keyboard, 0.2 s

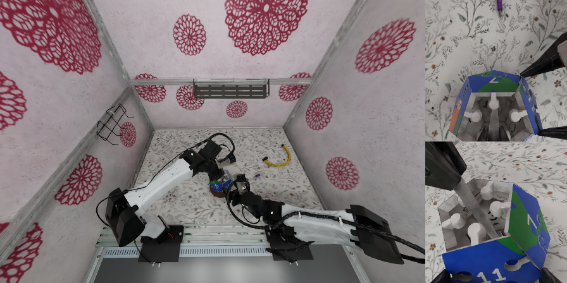R 87 669 249, -55 44 71, 84 28 47, 76. L 44 602 295, 51 84 17, 32 0 -95, 10. Camera 799, 0 77 64, 100 0 0

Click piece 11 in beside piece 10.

R> x41 L> x10
